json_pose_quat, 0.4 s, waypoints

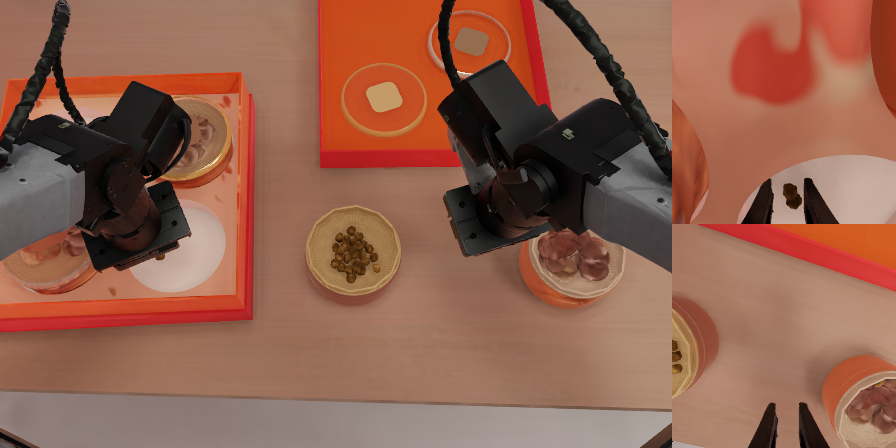R 263 -155 97, 22 3 -98, 30 -95 4, 18. L 261 212 40, 10 6 -99, 42 -91 -1, 24. Camera -4 0 725, 39 0 -92, 0 -100 0
{"right": {"position": [0.263, -0.155, 0.097], "rotation": [0.003, 0.982, 0.154, 0.111], "gripper": 0.018}, "left": {"position": [0.261, 0.212, 0.040], "rotation": [0.020, -0.975, -0.213, -0.058], "gripper": 0.024}}

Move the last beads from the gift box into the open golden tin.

{"right": {"position": [0.276, -0.244, 0.090], "rotation": [-0.019, 0.961, 0.232, 0.148]}, "left": {"position": [0.264, 0.210, 0.048], "rotation": [0.011, -0.975, -0.209, -0.070], "gripper": 0.000}}
